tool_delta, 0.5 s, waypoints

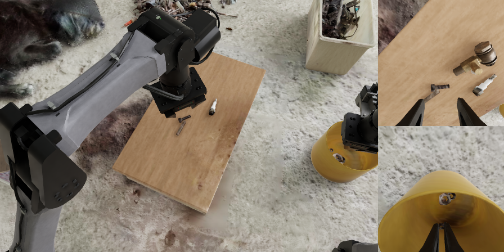R 375 626 271, 2 100 9, 96 1 -26, 9. L -20 560 334, 7 99 8, 90 -10 42, 44. Camera 723, -1 89 46, 100 1 0

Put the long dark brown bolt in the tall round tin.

R497500518500500500496 L494496513506499500501
